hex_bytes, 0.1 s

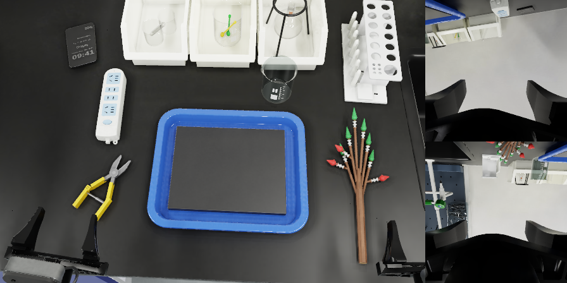R 321 687 178, 1 2 100, -100 3 0, 86. L -280 684 201, 14 2 99, -98 -14 14, 86. Camera 850, -3 89 45, 100 4 0

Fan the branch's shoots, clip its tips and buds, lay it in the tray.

80C80A8247E48C581D77D81A81682D7FF8AF83D000
